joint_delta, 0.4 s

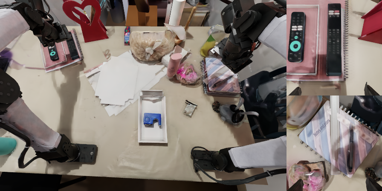R joints 9 101 89 -66 26 61, 378 -325 181, 27 -39 -88, -82 -58 1, 80. L joints 11 117 101 -41 -10 -15, 509 436 154, 50 28 -82, 48 -88 0, 79. Camera 57 -10 580, 37 4 -93, 5 -100 -2

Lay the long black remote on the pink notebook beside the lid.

done
